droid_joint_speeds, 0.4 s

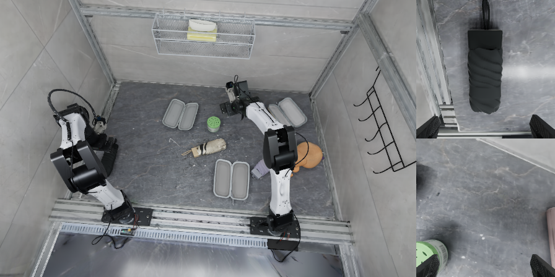R joints 20 124 103 -30 -1 -6, 528 -106 106, 56 23 -80, 44 -90 4, 93. L joints 32 92 74 -73 0 33, 241 456 111, -1 -1 -100, 0 -100 1, 93. Camera -180 -24 985, 51 2 -86, 7 -100 2

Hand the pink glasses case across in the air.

[-0.26, 0.17, 0.30, -0.17, -0.08, -0.19, 0.00, 0.00, 0.00, 0.00, 0.00, 0.00, 0.00, 0.00]
